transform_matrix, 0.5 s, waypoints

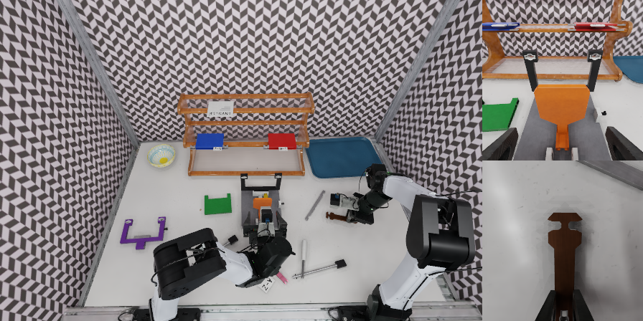R 310 -314 28, 3 24 -97, 97 -26 -3, 17. L 289 4 107, 99 1 -16, 1 -100 0, 89. Camera -104 64 875, 64 1 -77, -1 -100 -2
right matrix: 0.259 0.965 0.034 0.310 0.935 -0.259 0.244 -0.314 0.244 -0.031 -0.969 0.028; gripper: 0.017
left matrix: 0.162 0.007 0.987 0.289 -0.001 -1.000 0.007 0.004 0.987 -0.002 -0.162 0.107; gripper: 0.089

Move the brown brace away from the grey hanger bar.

right matrix: 0.256 0.964 0.068 0.310 0.934 -0.265 0.240 -0.320 0.250 0.002 -0.968 0.024; gripper: 0.000
left matrix: 0.164 0.008 0.986 0.289 -0.005 -1.000 0.009 0.003 0.986 -0.007 -0.164 0.106; gripper: 0.090
